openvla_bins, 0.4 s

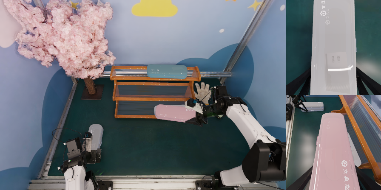R 239 107 808, -70 27 67, 22 -81 55, 71. L -285 319 842, -2 16 99, 100 3 2, 92. Camera 877, 2 -63 -78

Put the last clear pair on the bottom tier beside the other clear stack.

127 128 128 128 127 127 83 128 128 128 128 128 128 92
